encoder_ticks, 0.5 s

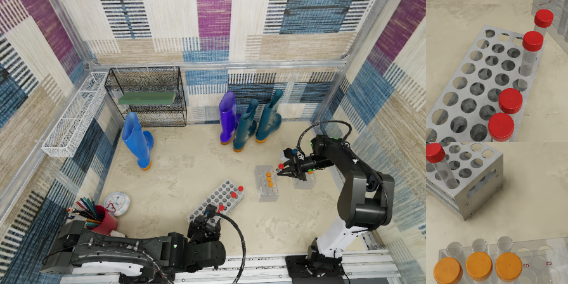R joints -10 100 75 -71 -55 -97, 314 -219 159, 7 82 -57, 99 -11 -3, 15. L joints -91 60 36 -29 -53 -46, 132 63 162, 79 -37 -49, -43 -90 -2, 42. Camera -107 58 887, 63 -1 -78, -3 -100 -1
1929,3182,2898,1235,1418,946,15,1009,2732,2454,1714,1440,1523,42

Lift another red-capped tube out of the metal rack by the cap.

1937,3174,2878,1293,1416,980,10,1103,2778,2409,1903,1523,1654,42
